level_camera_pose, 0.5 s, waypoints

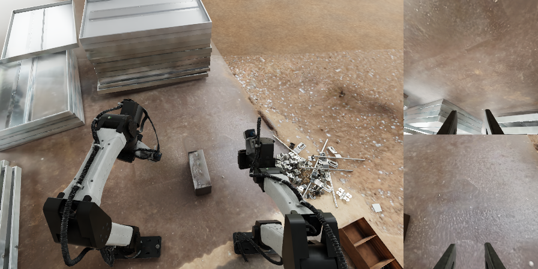R 168 760 433, -20 66 73, 98 7 21, 29. L -269 675 385, -27 94 21, -25 14 -96, 28. Camera 881, 0 82 57, 100 0 0
R542690358480566573598507521029 L433669346473594521475514404028

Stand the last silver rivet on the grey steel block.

R536693357466552578593505537030 L418661349479594528485525404030
